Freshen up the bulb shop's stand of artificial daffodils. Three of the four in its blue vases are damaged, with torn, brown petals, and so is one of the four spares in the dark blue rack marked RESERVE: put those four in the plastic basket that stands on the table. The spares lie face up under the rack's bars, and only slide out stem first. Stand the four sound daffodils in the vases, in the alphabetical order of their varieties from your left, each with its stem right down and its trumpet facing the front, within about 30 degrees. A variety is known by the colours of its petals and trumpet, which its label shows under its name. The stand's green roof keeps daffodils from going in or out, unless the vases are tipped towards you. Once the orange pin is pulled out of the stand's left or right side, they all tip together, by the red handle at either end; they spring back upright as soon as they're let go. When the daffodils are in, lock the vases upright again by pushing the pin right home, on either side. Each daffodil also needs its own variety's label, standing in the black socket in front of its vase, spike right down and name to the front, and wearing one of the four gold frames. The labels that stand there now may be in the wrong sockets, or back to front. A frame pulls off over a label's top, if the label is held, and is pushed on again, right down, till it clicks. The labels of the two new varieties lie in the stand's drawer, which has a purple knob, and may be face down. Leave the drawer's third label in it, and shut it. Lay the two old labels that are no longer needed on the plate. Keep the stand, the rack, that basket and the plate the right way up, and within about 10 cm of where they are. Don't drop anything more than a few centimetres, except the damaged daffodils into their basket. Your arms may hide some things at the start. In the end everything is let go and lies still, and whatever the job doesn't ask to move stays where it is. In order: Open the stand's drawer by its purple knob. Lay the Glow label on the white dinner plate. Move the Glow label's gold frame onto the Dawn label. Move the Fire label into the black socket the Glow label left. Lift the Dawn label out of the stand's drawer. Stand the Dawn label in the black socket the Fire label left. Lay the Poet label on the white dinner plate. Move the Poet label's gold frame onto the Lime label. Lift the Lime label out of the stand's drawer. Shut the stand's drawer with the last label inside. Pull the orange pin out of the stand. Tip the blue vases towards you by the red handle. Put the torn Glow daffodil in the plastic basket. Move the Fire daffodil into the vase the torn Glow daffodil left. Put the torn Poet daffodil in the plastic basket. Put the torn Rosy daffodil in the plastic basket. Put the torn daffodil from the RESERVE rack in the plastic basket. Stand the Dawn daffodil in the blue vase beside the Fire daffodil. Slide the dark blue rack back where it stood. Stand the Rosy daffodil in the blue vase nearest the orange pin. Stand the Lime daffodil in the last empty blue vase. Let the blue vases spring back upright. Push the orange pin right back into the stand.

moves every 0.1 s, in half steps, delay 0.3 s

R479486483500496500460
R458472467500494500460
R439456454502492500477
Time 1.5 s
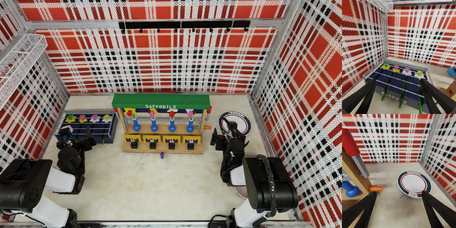C550 R565684385511522597599499489093 L398677380472502596596493528093

R455460463
R457480465496498501500
R453500464492498501500
R438498458492496501500
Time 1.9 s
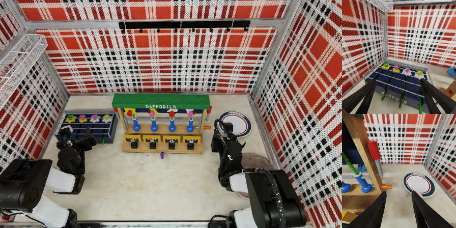C550 R556677380503517598600498497051 L398677380472502596596493528093

R456496467
R456498469496500501500
R452506470496500501500
R435504465498496500500
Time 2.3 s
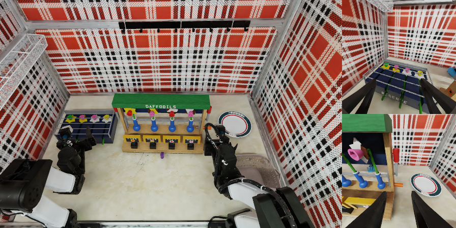C550 R545674374497519598600498503051 L398677380472502596596493528093

R453500474
R457500473500500502500
R454502471500500502500
R437506466502496502500
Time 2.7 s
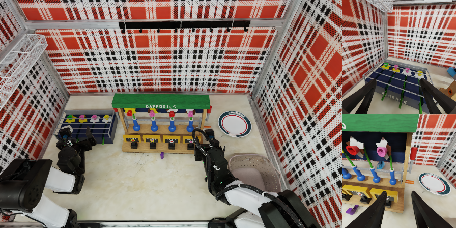C550 R534675369490521597599497510051 L398677380472502596596493528093

R453508474502498502500
R457506473503500506500
R456498469508498509500
R443498461508494509500
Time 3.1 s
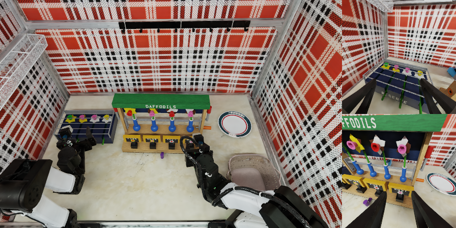C550 R522678363484522596598495517051 L398677380472502596596493528093

R456498469508498509500
R467494473508500509500
R475492476508500511500
R477492475508500511500
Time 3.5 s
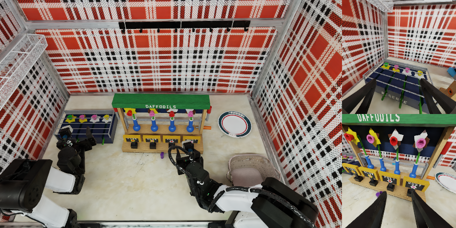C550 R513680357478522595597495524051 L398677380472502596596493528093

R482494477506500509500
R485492482506502509500
R489492486504502510500
R492494489503502508500
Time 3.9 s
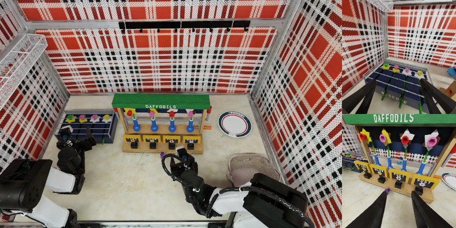C550 R508681353474520595596495527051 L398677380472502596596493528093

R492494489503502508500
R492496489503502508500
R492498489503500506500
R495496493503502506500
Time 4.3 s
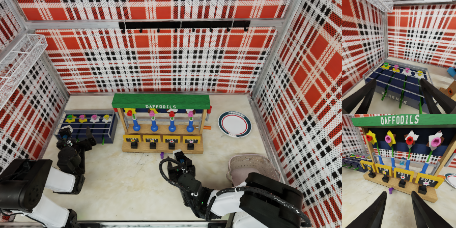C550 R506681351472518594596496529051 L398677380472502596596493528093

R499494496503502506500
R502492498503504506500
R502492500501504506500
R502494500501504506500
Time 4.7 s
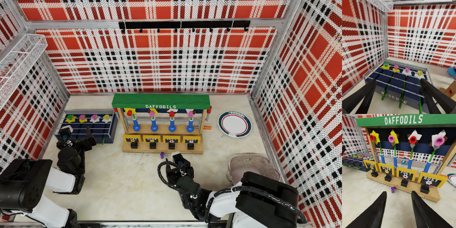C550 R504682349471518594595497530051 L398677380472502596596493528093

R502494500501504506500
R502494500
R500496500
hold
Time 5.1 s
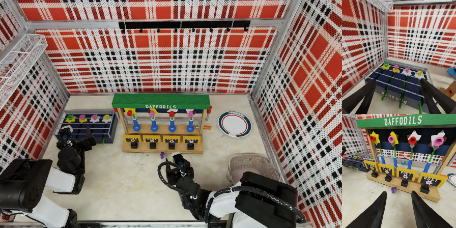C550 R504681349471517594596498530051 L398677380472502596596493528093

hold
hold
hold
R486524511489508498500
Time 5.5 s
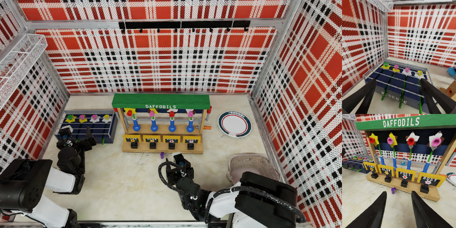C550 R505681349472516595596499528051 L398677380472502596596493528093

R471550519479518498500
R471552521477518496500
R475564523473522495500
R484574525469528495500
R488566522472524493500
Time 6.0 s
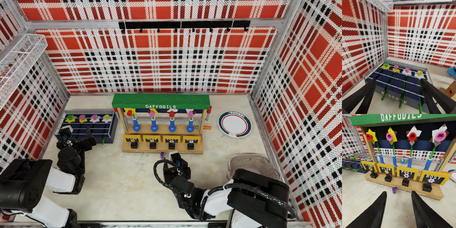C550 R500686352478523595597502522051 L398677380472502596596493528093

R490574522470526491500
R492580522466530492500
R493570519472526491500
R500570524472524491500
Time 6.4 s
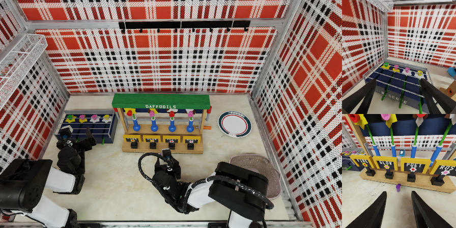C550 R495693355486534593599504513051 L398677380472502596596493528093

R512568524476522488500
R512556524480518489500
R513548526484512491500
R515540526486508492500
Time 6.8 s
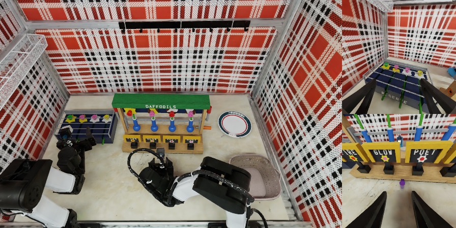C550 R490702359497545589600504501051 L398677380472502596596493528093

R511534529489506494500
R510524521491502493500
R507520517493500495500
R507518517495500495500
